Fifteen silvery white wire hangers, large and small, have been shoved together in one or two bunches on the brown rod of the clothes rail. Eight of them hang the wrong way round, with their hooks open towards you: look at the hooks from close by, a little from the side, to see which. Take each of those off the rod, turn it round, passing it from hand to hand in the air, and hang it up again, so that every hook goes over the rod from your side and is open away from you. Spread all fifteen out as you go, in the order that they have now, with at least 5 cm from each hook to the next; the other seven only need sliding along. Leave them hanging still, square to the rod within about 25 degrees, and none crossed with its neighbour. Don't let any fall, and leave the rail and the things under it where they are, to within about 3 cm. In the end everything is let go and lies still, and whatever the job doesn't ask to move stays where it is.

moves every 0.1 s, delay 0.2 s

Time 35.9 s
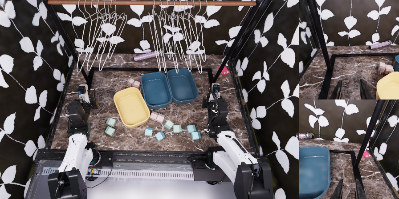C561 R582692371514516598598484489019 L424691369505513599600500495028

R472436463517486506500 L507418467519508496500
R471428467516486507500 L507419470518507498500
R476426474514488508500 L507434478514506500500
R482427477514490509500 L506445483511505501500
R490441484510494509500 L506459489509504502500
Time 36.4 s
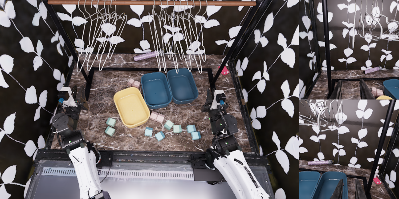C561 R569664355492485598599490507019 L422660356508483598600497492028

R493451489508495508500 L504468493507503502500
R496467495505497506500 L502479496505502502500
R498477498503499504500 L501485497503501501500
R499484498502499503500 L502487497503501501500
R501485497503500503500 L503487497503501502500
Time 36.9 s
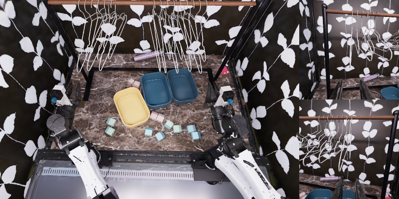C561 R563645351484472595599496516019 L423650353510477597599498489028

R503487496503500503500 L502487497503500502500
R503488496502500503500 L502487497503500502500
R503488496503500503500 L502487497503500502500
R503488496503500503500 L501489498503500502500
R502491497502500503500 L500494499
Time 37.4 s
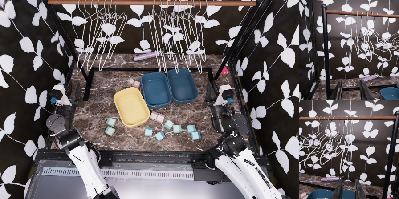C561 R563644351483472595599497517019 L423649353511476597599499488028

R502492497 L500498500
R502495498
R501497499
hold
hold
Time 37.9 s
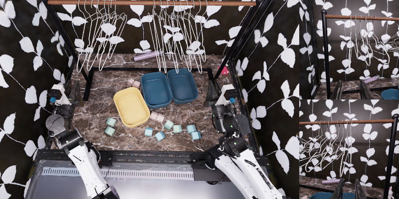C561 R563642350483470594599499517019 L423647352511474596599500488028

hold
hold
hold
R498497503501500500500 L497499499501498500500
R498494506502499501500 L495497499502496501500
R495493520 L493496502503495502500
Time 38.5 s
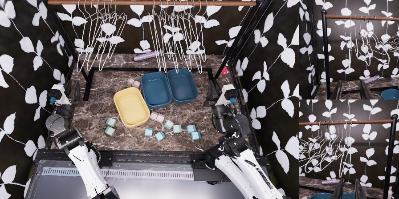C561 R563641350484470594599499516019 L423647352511474596599500488028

R493494533499500500500 L492496504504494503500
R490495546497500499500 L494496514502497503500
R487495551497498499500 L496498523499499502500
R489494550498498499500 L499498533497502501500
R491493547498498500500 L502495536497503502500
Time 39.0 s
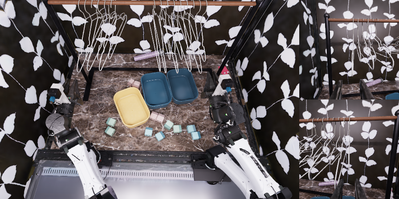C561 R562641362487473596599499513019 L422645355509472596600501491028

R493493535499498500500 L504493534497503502500
R495494526499499500500 L505492532498503502500
R498493512 L505492523499502502500
R499495506 L504493517500502502500
R500498502 L502494508
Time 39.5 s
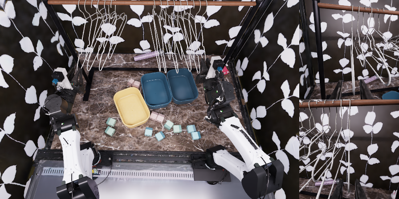C561 R559642380487481597599499513019 L424646369516481597599497483028

R500499501 L502494502
L502494499502500503500
L503495498502500503500
L502495498
L502496498
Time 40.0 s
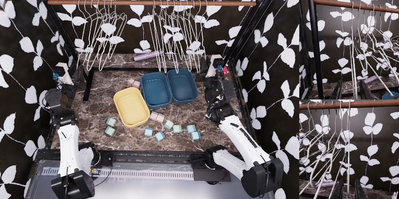C561 R560641380487480597599499513019 L424645373517482597598497482028

L502497499
L501498500
L501499500
hold
hold
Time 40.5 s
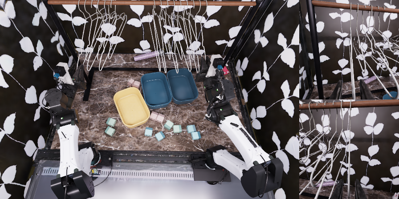C561 R559641380486480597599499514019 L424645373518482597598499482027

hold
hold
hold
hold
hold
hold
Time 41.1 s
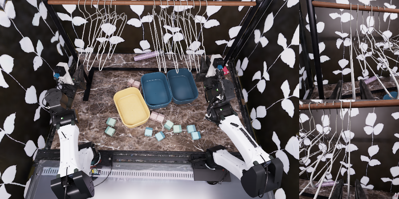C561 R559641380486480597599499514019 L424645373517481597598500482027

hold
R500499500 L501500500500500499473
R501498500499501499500 L502500500500500499473
R500496499 L501501500499500499491
R500496498499502499500 L500502500
L500498500
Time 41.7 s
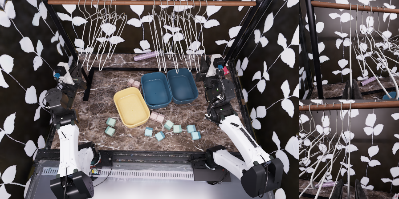C561 R559640380486479597599499514019 L425645373518481597598499482004

R500504499498501499500 L500495500
R499505499 L495492499
R499505499 L489492498500499500498
R499505499 L478495498501496500498
R499505499 L470498497501494500498
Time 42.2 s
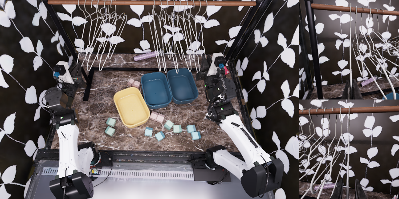C561 R560638380487478597599499513019 L425642373518481597598500482004

R499504499 L465499498501493499498
R499503499 L464498498501493500498
L469498498501494500498
L474496498502495500498
L483496498502498500498
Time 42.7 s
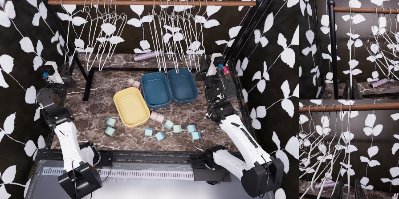C561 R559639380487480597599499513019 L411643373506482598600500494004

L488496497502499500498
L494499498501500500498
L498503498500500499498
L500503498
L500503498
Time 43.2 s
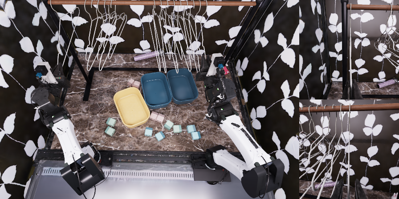C561 R559639380487480597599499513019 L404644373501482598600499499004

L500503498
L500503498
L500503498
L500503498
L500503499
L500503499
L499503500
L499502500
L499502500
hold
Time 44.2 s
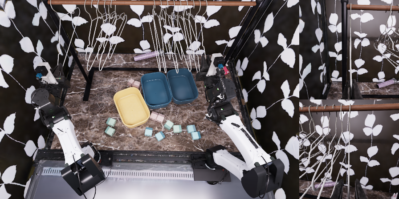C561 R559639380487480597599499513019 L404644373501482598600498499004

hold
R500501500500501500480 L500502500500501500524
R500500500500501500480 L500502500500501500524
R500501500500501500494 L502503496499501499517
R500502501 L503504493499502498500
